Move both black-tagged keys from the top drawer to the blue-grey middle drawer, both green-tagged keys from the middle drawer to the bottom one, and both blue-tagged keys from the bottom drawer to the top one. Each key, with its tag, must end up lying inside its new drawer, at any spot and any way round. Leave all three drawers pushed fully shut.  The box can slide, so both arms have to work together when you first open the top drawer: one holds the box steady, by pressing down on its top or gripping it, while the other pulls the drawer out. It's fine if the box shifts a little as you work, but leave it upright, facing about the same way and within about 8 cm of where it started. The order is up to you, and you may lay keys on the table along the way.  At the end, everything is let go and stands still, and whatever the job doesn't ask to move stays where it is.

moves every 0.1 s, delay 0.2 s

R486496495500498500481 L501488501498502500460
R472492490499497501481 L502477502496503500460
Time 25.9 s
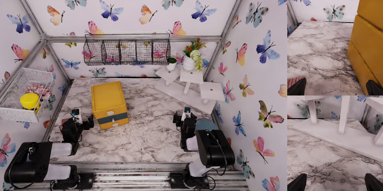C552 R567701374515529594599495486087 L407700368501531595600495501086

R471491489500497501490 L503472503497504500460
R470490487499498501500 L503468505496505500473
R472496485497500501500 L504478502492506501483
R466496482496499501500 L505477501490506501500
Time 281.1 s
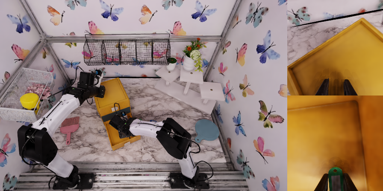C552 R476717348490592539596499527021 L437667394517569571597500476020

R498505508 L490558469476500506500
R499506508 L491558468476501506500
R500505508 L491558468476501505500
R500503506 L491558468476501505500
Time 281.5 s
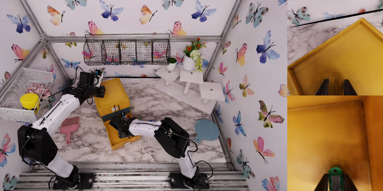C552 R474719349490591539596499528021 L437667394517569571597500476020

R501501505 L491558468476501506500
R501500504 L491558468476500506500
R502500504 L490558468476500506500
R502500504 L490558468476500505500
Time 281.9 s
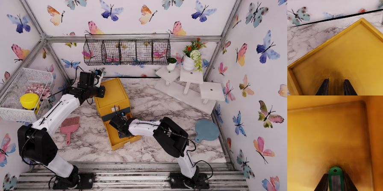C552 R474721350489591539596500528021 L437667394517569571597500476020

R502500504 L491558469476501505500
R502500503 L491558468476501505500
R502500503 L491558468476501506500
R503500503 L490558469476501506500
R503500504 L491558468476500506500
R503500504 L491558468476500506500
R503500504 L490558468476500506500
R502500503 L490558469476501505500
R503500503 L491558468476501505500
R502500503 L491558468476501505500
R502500502 L490558468476500506500
R502500502 L491558468476500506500
R502500502 L491558469476501506500
R502500502 L491558468476501506500
R502500502 L490558468476501505500
R501500502 L491558468476501505500
L491558468476500505500
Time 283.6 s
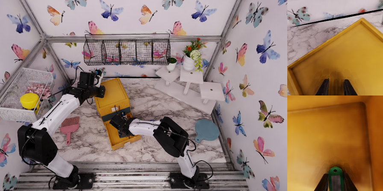C552 R474721350489591539596500528021 L437667394517569571597500476020

L490558468476500506500
L490558469476500506500
R500499500500500500524 L491558469476501506500
R500498500500500500524 L491558468476501505500
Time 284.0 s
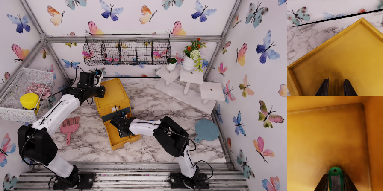C552 R475721351489591539596500528021 L437667394517569571597500476020

R501481496502500501514 L491558468476501505500
R503465493504500501500 L491558468476501506500
R504451491511500504500 L490558469476500506500
R505439492519501506500 L490558469476500506500
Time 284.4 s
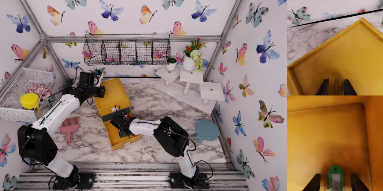C552 R475721351489591539596500528045 L437667394517569571597500476020

R508444496524499508500 L491558468476500505500
R511456503526497508500 L491558468476501505500
R520472518520493506500 L491558468476501505500
R523477530515488505500 L491558468476501506500
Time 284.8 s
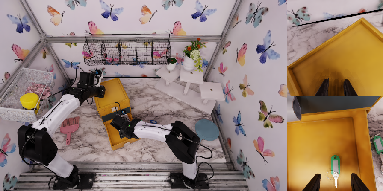C552 R476707348483584551595501531045 L437667394517569571597500476020

R520478534511486505500 L491558468476501506500
R520479535507483505500 L490558468476500506500
R517483529503478504500 L490558468476500506500
R514486524501477503500 L491558468476500505500
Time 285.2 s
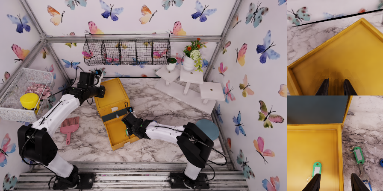C552 R486704356478578558593498538045 L437667394517569571597500476020

R513498520501477502500 L491558468476501505500
R511509517501476502500 L491558468476501505500
R508514513502477502500 L491558468476501506500
R501523506502481503500 L491558468476501506500
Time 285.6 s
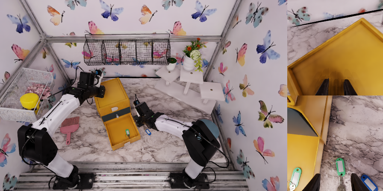C552 R495703367468578554586499551045 L437667394517569571597500476020

R495526500502486503500 L490558468476500506500
R492523497502489503500 L491558468476500506500
R490517498503492504500 L491558468476501505500
R491510501504494505500 L491558468476501505500
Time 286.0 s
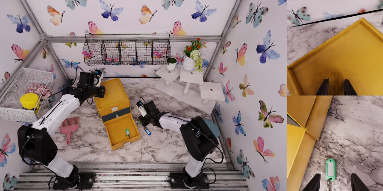C552 R499712370462579548578500563045 L437667394517569571597500476020

R493504500504496504500 L491558468476501505500
R494504500503497504500 L491558468476500506500
R495504500502498503500 L490558469476500506500
R496507500502498503500 L491558468476501506500
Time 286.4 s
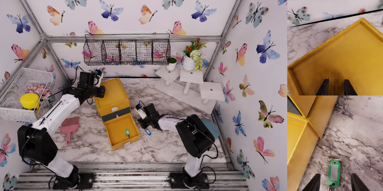C552 R497716369458578547574500567045 L437667394517569571597500476020

R497509498501498502500 L490558468476501505500
R498509498501498503500 L491558468476501505500
R498507499501498503500 L491558468476501506500
R498504499501498503500 L491558468476500506500
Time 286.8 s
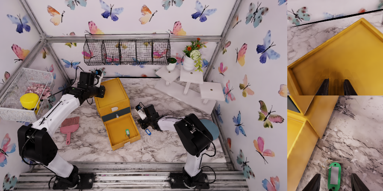C552 R497719369457577547573500568045 L437667394517569571597500476020

R498501499 L490558469476500506500
R497499498 L490558468476500505500
R498500497 L491558469476501505500
R498500497 L491558468476501505500
